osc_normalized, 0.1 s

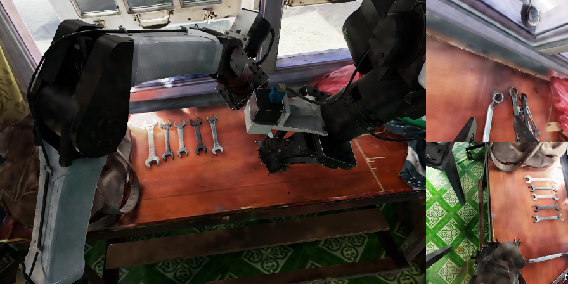R 220 -79 221, 5 63 -78, 95 20 22, 23. L 500 -17 93, 56 -15 -81, 48 -74 47, 40. Camera -63 -49 558, 65 15 -75, 16 -99 -6

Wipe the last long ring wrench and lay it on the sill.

[0.000, 0.000, 0.000, 0.000, 0.000, 0.000, 1.00, 0.006, -0.007, -0.030, 0.001, 0.004, -0.022, 0.24]
